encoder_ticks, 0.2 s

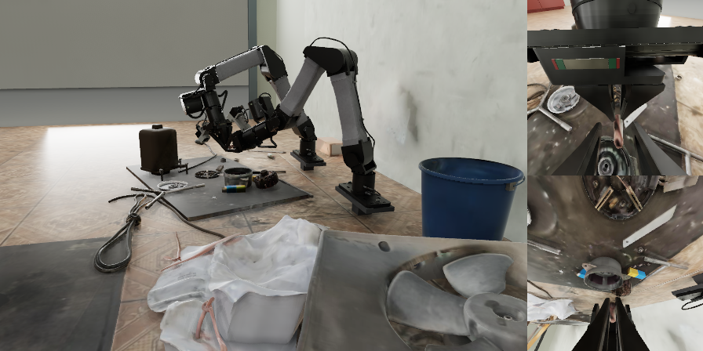R joints 9 120 100 -82 -17 56, 338 -138 125, -25 27 -93, -75 -66 1, 9. L joints -49 105 47 32 1 -1, 322 -116 127, 58 -68 -44, -76 -65 0, 42. Camera 506 1255 410, -20 -94 -27, -98 21 0
2152,3409,3182,1119,1849,2683,9,1494,3238,2585,2409,2058,2040,42

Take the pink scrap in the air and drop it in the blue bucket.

2152,3409,3182,1119,1849,2683,0,1493,3231,2577,2413,2054,2040,42
